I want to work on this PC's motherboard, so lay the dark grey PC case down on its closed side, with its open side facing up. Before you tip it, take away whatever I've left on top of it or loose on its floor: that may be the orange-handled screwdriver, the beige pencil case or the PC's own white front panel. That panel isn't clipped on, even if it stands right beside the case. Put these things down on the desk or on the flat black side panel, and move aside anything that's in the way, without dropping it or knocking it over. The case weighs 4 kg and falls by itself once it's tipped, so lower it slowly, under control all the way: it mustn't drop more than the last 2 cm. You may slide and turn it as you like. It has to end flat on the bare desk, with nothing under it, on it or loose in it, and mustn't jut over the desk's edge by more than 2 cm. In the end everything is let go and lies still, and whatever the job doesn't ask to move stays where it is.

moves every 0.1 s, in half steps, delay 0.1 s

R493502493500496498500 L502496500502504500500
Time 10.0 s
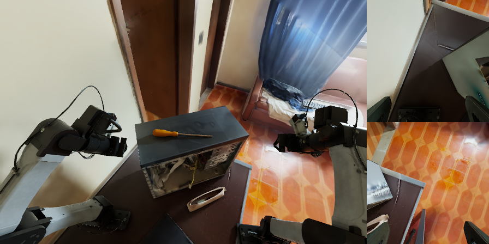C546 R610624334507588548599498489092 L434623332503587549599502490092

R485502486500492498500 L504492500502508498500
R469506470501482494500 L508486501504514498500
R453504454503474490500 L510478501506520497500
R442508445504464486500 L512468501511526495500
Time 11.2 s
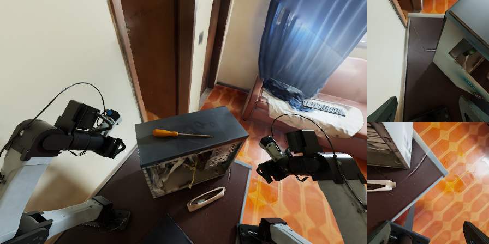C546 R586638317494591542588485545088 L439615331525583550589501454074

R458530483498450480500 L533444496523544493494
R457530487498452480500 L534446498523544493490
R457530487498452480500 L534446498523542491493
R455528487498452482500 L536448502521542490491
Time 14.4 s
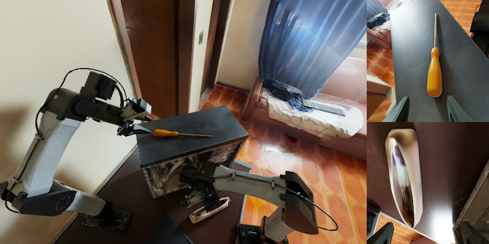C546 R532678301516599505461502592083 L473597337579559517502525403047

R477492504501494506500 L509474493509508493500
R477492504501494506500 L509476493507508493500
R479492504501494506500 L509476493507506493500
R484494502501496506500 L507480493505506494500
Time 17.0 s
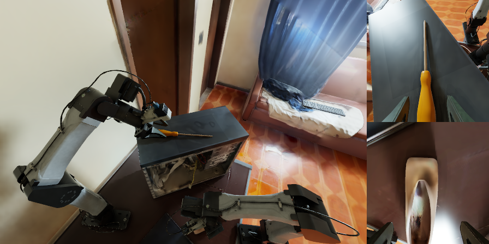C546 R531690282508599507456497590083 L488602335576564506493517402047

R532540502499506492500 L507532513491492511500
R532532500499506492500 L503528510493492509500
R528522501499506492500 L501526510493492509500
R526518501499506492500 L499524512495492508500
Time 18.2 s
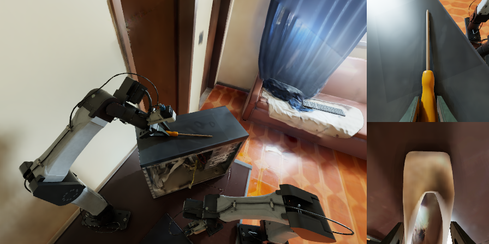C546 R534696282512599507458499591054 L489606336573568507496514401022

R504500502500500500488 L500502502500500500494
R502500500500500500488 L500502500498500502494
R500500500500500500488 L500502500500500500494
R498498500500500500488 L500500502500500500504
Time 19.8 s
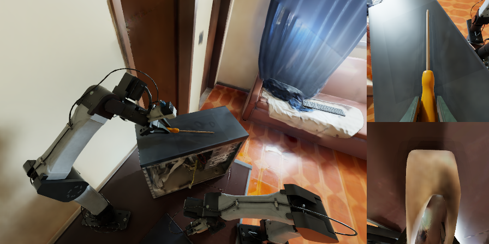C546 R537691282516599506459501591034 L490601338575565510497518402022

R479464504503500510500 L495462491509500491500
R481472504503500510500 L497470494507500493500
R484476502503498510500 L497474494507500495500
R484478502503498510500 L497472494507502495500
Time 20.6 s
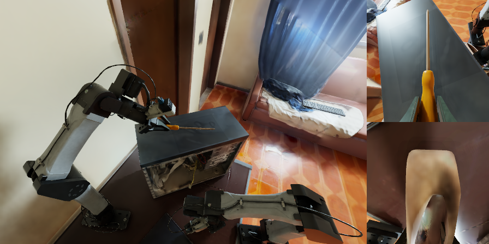C546 R535687282512599506459499591034 L490598338576564511497520402022

R496496500 L497484492504502496500
L497490492
L497492492
L497494494
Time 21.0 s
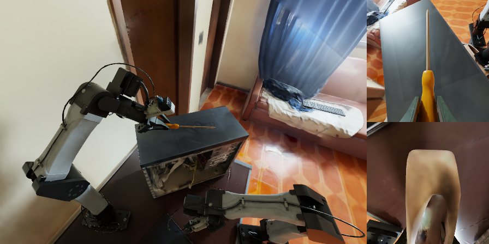C546 R534686282511599507459499591034 L490597337577563512498521402022

L498496496
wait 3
R504500502500498500500 L501500490498502498500
R505500507 L500498480498504498500
R507502507500496500500 L499494458496508498500
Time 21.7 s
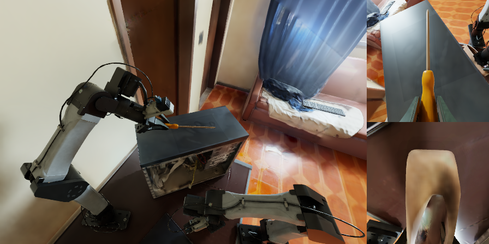C546 R534686282511599507459498591034 L489595336578562512497522403022

R511502509 L499496437496514498500
R515502512500492500500 L499502423492516499500
R521504514500488498500 L497506417490518501500
R528508517498486496500 L497512417488518503500
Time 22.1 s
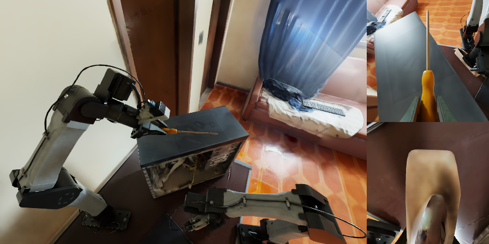C546 R534685284509599507458498591034 L488591324580559506489524404022

R534512518498484496500 L497516421487518505500
R540514519499484494500 L497520421485518506500
R540514519501482494500 L499522421485516506500
R540514521501482494500 L499528421485516508500
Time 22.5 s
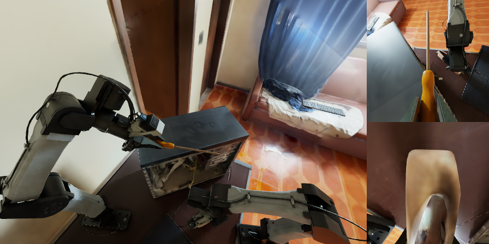C546 R538685287509599506454498589034 L487591309581559494477522405022

R540516523501482494500 L499532423487516511500
R538516522501480494500 L500538430489516513500
R538516522500480496500 L501546434488514517500
R538516522500480496500 L507554438490512519500
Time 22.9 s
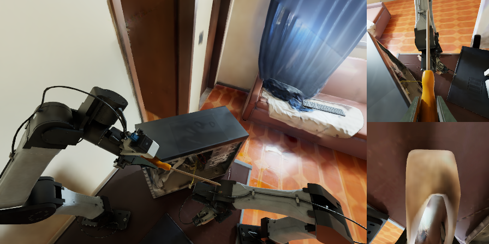C546 R542685291509599507449499586034 L485593293578560480463517409022

R540514523500480496500 L511558441494510521500
R538516520501478494500 L516564447496508522500
R538516520501478494500 L519568452500506522500
R538518520499480494500 L521574456502506522500
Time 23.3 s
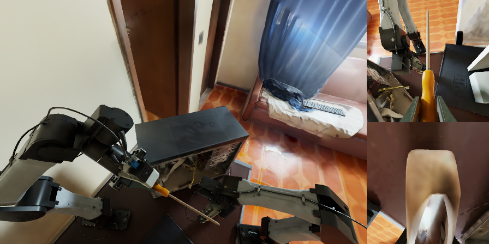C546 R546685295508599508443498582034 L486599280570564469451512414022

R540516521499480494500 L523578458504504523500
R538516520499480494500 L524582462506504521500
R538516518501478494500 L524584464506502521500
R538518518501478494500 L524588466508502519500
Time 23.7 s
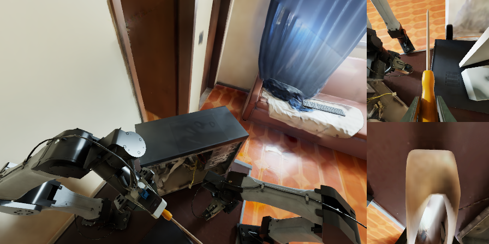C546 R550685299508599508438498579034 L489609271562570464442510419022

R540518517499478494500 L522588466510502519500
R540518517499480494500 L520590468510502517500
R538518516499480494500 L517592470510502515500
R538518516499478494500 L515596472512502515500
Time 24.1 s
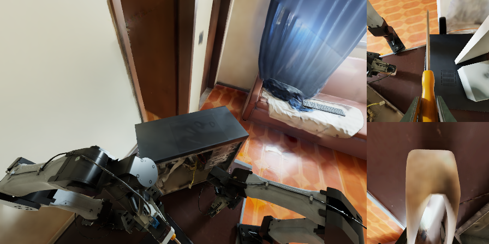C546 R555685303507599509433498574034 L492620263555574462435509424022

R538518516499478494500 L513598473512504515500
R539518514499478494500 L511598477511504513500
R539518512499478494500 L508602479511504511500
R537518512499480494500 L504604480511504511500
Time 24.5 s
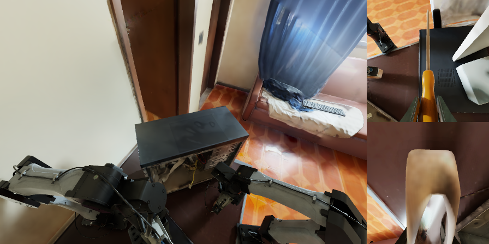C546 R559686307506599510428497570034 L493632256550577461430509429022

R537518512499480494500 L502604484511504511500
R535520512497480494500 L499604488511504509500
R535522508497480494500 L497606492511504509500
R530524505497482494500 L491608495509504507500
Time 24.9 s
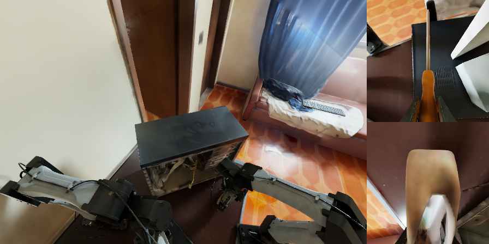C546 R563686310506599511424497565034 L494646252546579460426509433022

R528526501497484494500 L490606499509504505500
R524526501496486496500 L485606504508504505500
R526526499496488496500 L483604506506504503500
R521528494496490496500 L481604512504504502500
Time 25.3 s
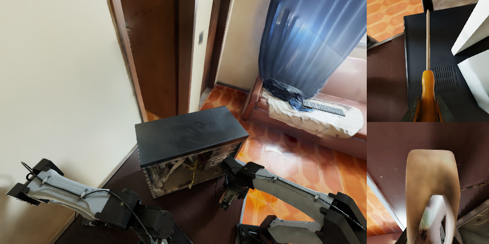C546 R565688312506599512421497562034 L493660251545580459424510435022

R515532492496492496500 L476604515502504502500
R513532489496492496500 L473600521498504500500
R513534487494494495500 L473598529496500500500
R513534487495496493500 L470594535492498495500
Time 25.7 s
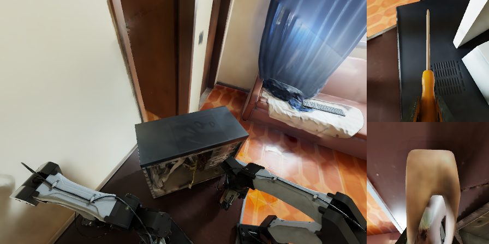C546 R566690313505599513420496560034 L491674253547577457424512437022

R513536487495496493500 L467592539491498493500
R513532487493498493500 L469568529494498499500
R516534484493498493500 L467562524494498499500
R516534486493498493500 L473554523491498493500
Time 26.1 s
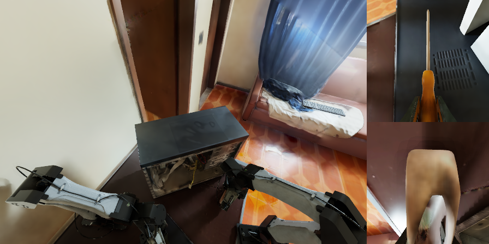C546 R566691313505599513420496560034 L489683258553572455425514435022

R516532486493498493500 L471556525492496497500
R514532485493498493500 L470558519496498502500
R514532485493498493500 L475552511
R516532484493498493500 L475554509497498506500
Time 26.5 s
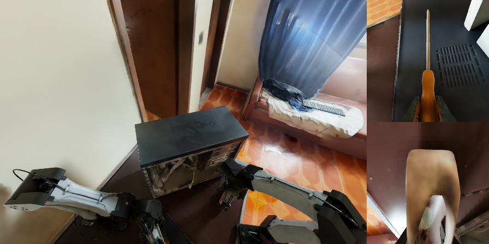C546 R566692313505599513420496560034 L488687261559566453427517433022

R516530484493498493500 L475554507499498510500
R516528486493498493500 L477550507499498510500
R514526485493498493500 L479548508499498510500
R514528485493498493500 L479548508499498510500
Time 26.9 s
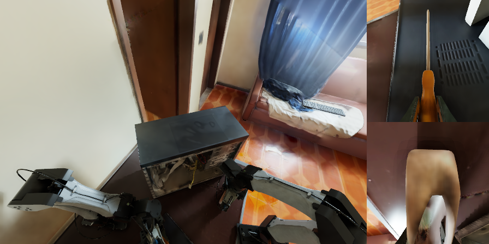C546 R566693313505599513420496560034 L488691261559565452427516433022

R514528485495498493500 L477546505501498510500
R516528486493498493500 L475544505501496510500
R516528484493498493500 L477538505501496510500
R516526486493496493500 L477534505501496510500
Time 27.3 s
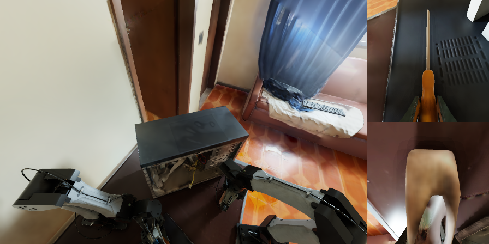C546 R566694313505599513420496560034 L488694261558565452427516433022

R516524486493498493500 L477530505501498510500
R516524486493498493500 L477530505501498508500
R514524485495498493500 L477530505501498508500
R511518487494498495500 L477530505501496510500
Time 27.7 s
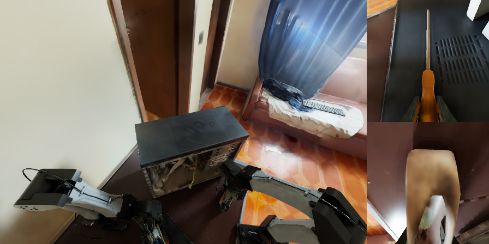C546 R567696312506599512420498559034 L487695261558566452427516433022

R507510491 L483522506501496508500
R505508492 L493512505
R503506494 L497506506
R503506494 L497506506
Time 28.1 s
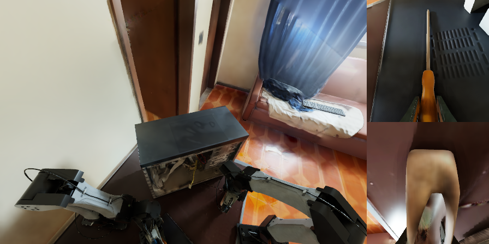C546 R567696312508599512419499559034 L485697261557567452427514433022

R503506494 L497506506
R503506494 L498506504
R503506494 L498506504
R503506494 L498506504
R503504494 L498506504
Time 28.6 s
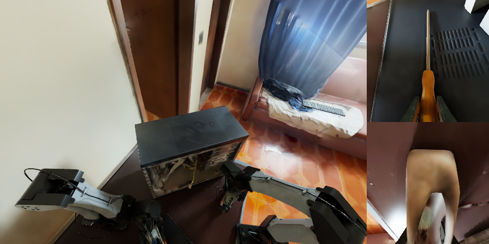C546 R567696312507599512419499559034 L485697261557567452427514433022

R503502494 L498504504
R503502494 L496504502
R502502496 L498504502
R500502496 L498504502
L498504502
L498504502
L498504502
L498504502
L498504502
L498504502
L498504502
R500500498500500500540 L498504502500500502524
R500500498500500500540 L498502502500500502524
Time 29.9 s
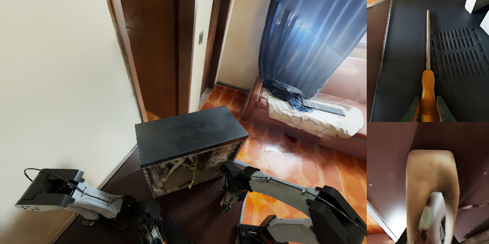C546 R568698311508599510419501559052 L485698262557568454428514432032

R495494506504500502529 L502496498498502498513
R488484517508500505509 L499496492
R490484517508500505500 L497498492
R490486517508500503500 L497498492
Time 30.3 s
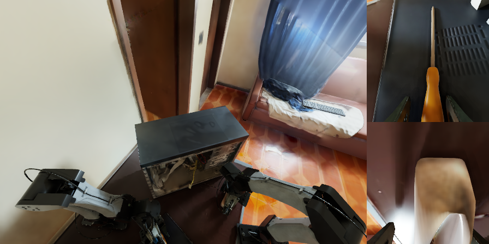C546 R569699310509599508419503559081 L486697263558568455429514431045

R490486517508500503500 L497498492
R490486517508500503500 L499498492
R494480513506500503500 L499492494498504502500
R497476506 L499486494500504504500
